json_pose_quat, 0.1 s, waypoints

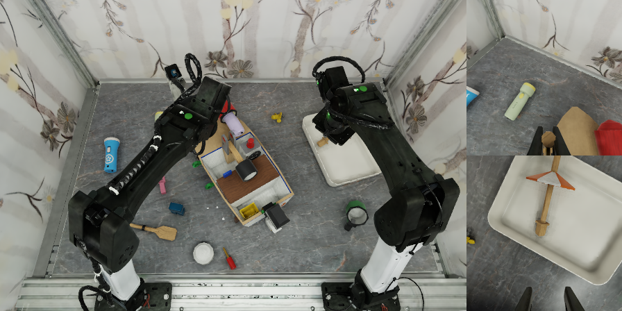R 420 -245 164, 27 -20 -94, -72 -69 -6, 30. L 465 172 243, 75 37 -55, 46 -89 2, 11. Camera 2 36 858, 45 0 -89, 0 -100 0
{"right": {"position": [0.420, -0.245, 0.164], "rotation": [0.039, 0.905, -0.389, 0.167], "gripper": 0.030}, "left": {"position": [0.465, 0.172, 0.243], "rotation": [0.103, -0.855, -0.213, -0.461], "gripper": 0.011}}

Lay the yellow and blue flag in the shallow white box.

{"right": {"position": [0.406, -0.218, 0.200], "rotation": [-0.030, 0.929, -0.293, 0.223], "gripper": 0.031}, "left": {"position": [0.461, 0.195, 0.288], "rotation": [-0.011, -0.871, -0.163, -0.464], "gripper": 0.000}}
